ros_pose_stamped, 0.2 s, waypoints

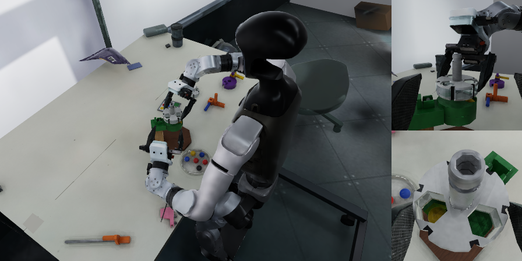R 300 3 147, 5 77 -64, 100 -5 1, 71. L 246 107 190, 38 -88 29, -92 -40 -1, 79. Camera -109 506 825, 34 -54 -77, -84 -53 0
right_pose: {position: {x: 0.2997, y: 0.0035, z: 0.1472}, orientation: {x: -0.655, y: -0.625, z: -0.312, w: 0.287}}
right_gripper: {position: 0.0713}
left_pose: {position: {x: 0.2464, y: 0.1071, z: 0.1903}, orientation: {x: 0.496, y: -0.328, z: 0.673, w: 0.440}}
left_gripper: {position: 0.0786}

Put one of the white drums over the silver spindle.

right_pose: {position: {x: 0.2980, y: 0.0043, z: 0.1344}, orientation: {x: -0.657, y: -0.626, z: -0.304, w: 0.289}}
right_gripper: {position: 0.0572}
left_pose: {position: {x: 0.2461, y: 0.1062, z: 0.1909}, orientation: {x: 0.496, y: -0.327, z: 0.674, w: 0.440}}
left_gripper: {position: 0.0797}
